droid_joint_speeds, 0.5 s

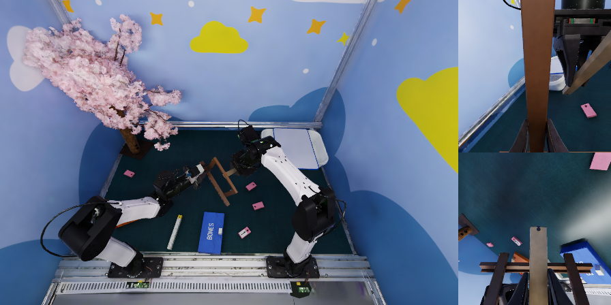R joints 27 98 94 -63 -18 80, 329 -79 205, 19 44 -88, -72 -54 -42, 19. L joints -32 88 32 57 22 25, 332 30 217, 60 -80 2, -72 -54 -43, 18. Camera -135 -51 894, 63 -1 -78, 0 -100 1

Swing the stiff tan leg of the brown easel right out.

[-0.01, 0.00, 0.00, 0.00, 0.01, -0.01, 0.68, 0.00, -0.01, 0.00, -0.03, 0.03, 0.00, 1.00]
